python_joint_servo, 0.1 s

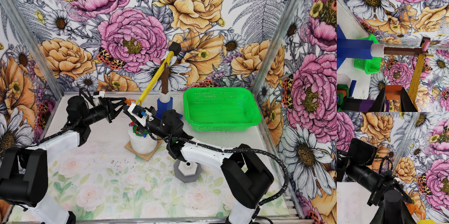R joints 43 98 61 45 -16 -20, 351 87 306, 51 85 13, 77 -52 37, 20. L joints -7 95 57 35 46 -89, 443 124 255, 59 -81 -5, 6 -1 100, 21. Camera -145 -50 876, 65 -1 -76, -2 -100 0
right.servo_j([0.747, 1.715, 1.073, 0.777, -0.279, -0.342])
right.gripper.move(0.020)
left.servo_j([-0.126, 1.661, 0.986, 0.607, 0.810, -1.560])
left.gripper.move(0.021)

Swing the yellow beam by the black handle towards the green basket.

right.gripper.move(0.000)
left.servo_j([-0.153, 1.636, 0.959, 0.615, 0.795, -1.547])
left.gripper.move(0.000)
